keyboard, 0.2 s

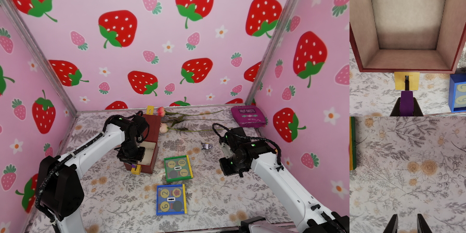R 217 674 324, -7 97 24, 97 1 25, 25. L -182 687 358, -2 100 -4, 99 2 -15, 12. Camera 810, 0 73 68, 100 0 0

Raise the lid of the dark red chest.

R> x1 L> d1 f6 s2 x12
